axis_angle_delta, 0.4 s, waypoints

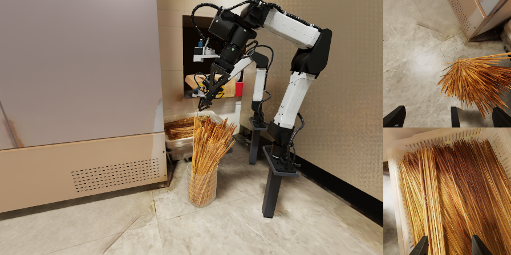R 389 -273 378, 62 5 -79, 26 -95 14, 46. L 280 274 605, 46 -1 -89, -2 -100 0, 94. Camera 252 908 681, 15 -92 -35, -99 -16 0

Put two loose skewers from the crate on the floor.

right position: 4.4 -4.7 -12.7; rotation: 0.54 -0.14 0.83 20.1; gripper: 4.5
